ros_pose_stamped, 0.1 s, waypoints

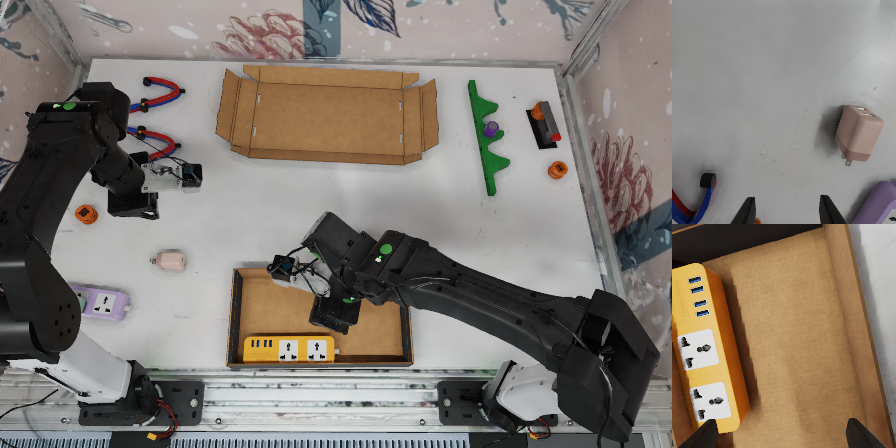R 161 1 96, -2 39 -92, 97 -20 -11, 75. L 324 301 117, 1 -8 -100, -99 -17 0, 37. Camera -12 -4 847, 38 -2 -92, 0 -100 2
right_pose: {position: {x: 0.1608, y: 0.0015, z: 0.0962}, orientation: {x: -0.766, y: -0.610, z: -0.117, w: 0.164}}
right_gripper: {position: 0.0749}
left_pose: {position: {x: 0.3241, y: 0.3006, z: 0.1173}, orientation: {x: 0.763, y: -0.645, z: 0.032, w: 0.028}}
left_gripper: {position: 0.0368}

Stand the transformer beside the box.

right_pose: {position: {x: 0.1850, y: -0.0239, z: 0.1098}, orientation: {x: -0.770, y: -0.599, z: -0.141, w: 0.169}}
right_gripper: {position: 0.0758}
left_pose: {position: {x: 0.3254, y: 0.3002, z: 0.1182}, orientation: {x: 0.762, y: -0.647, z: 0.035, w: 0.026}}
left_gripper: {position: 0.0363}
